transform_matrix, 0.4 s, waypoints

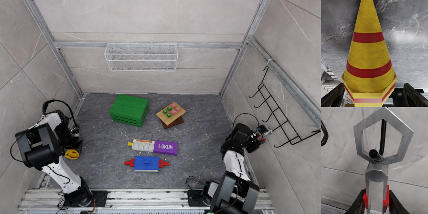R 224 -568 207, 22 -96 -19, -97 -22 0, 31. L 218 435 60, -35 -3 -94, 8 -100 1, 87. Camera -138 -54 877, 65 -1 -76, -1 -100 1
right matrix: 0.047 -0.974 0.220 0.224 -0.184 -0.225 -0.957 -0.568 0.982 0.005 -0.190 0.207; gripper: 0.031
left matrix: 0.934 0.082 -0.347 0.218 0.075 -0.997 -0.034 0.435 -0.349 0.006 -0.937 0.060; gripper: 0.087

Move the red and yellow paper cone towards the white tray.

right matrix: 0.083 -0.896 0.436 0.238 -0.169 -0.444 -0.880 -0.506 0.982 -0.001 -0.188 0.206; gripper: 0.028
left matrix: 0.940 0.075 -0.333 0.226 0.072 -0.997 -0.023 0.440 -0.334 -0.003 -0.943 0.032; gripper: 0.088
